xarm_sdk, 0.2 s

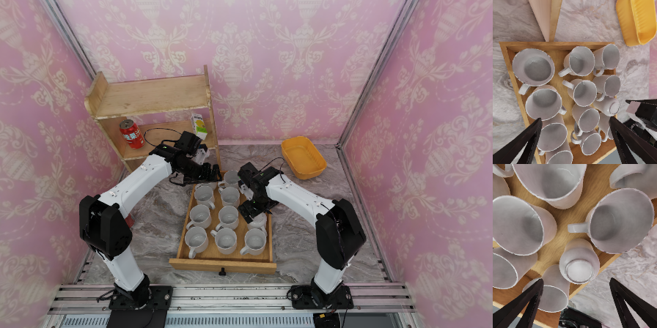R 262 -91 124, 7 9 -99, 58 -82 -4, 94. L 368 91 193, 24 -40 -89, -18 -92 36, 94. Camera -125 -55 890, 63 0 -77, 0 -100 -1
right.set_servo_cartesian([262.3, -90.7, 124.1, -177.9, -6.3, 35.1])
right.set_gripper_position(840)
left.set_servo_cartesian([367.9, 90.7, 193.1, 157.7, -16.8, -4.1])
left.set_gripper_position(845)

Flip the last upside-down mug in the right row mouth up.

right.set_servo_cartesian([264.6, -95.1, 117.1, -180.1, -5.5, 34.8])
right.set_gripper_position(848)
left.set_servo_cartesian([361.3, 97.2, 194.9, 154.9, -15.5, -3.5])
left.set_gripper_position(849)
